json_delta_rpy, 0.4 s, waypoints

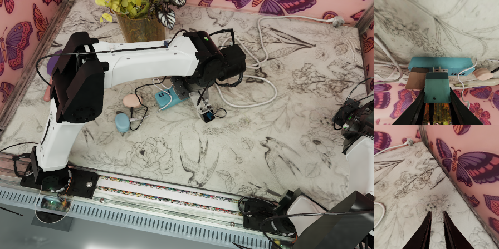R 281 -450 121, 67 -35 -65, -46 -89 0, 24. L 314 8 85, 40 29 -87, -62 78 -2, 40. Camera -102 -69 700, 43 7 -90, 17 -98 0

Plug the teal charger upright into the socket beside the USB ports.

{"right": {"position": {"x": 0.3, "y": -0.1, "z": 0.0}, "rotation": {"roll": -0.2, "pitch": 0.1, "yaw": 0.1}, "grip": 0.26}, "left": {"position": {"x": 2.3, "y": 10.3, "z": 3.4}, "rotation": {"roll": 1.0, "pitch": -1.8, "yaw": 0.3}, "grip": 0.00}}
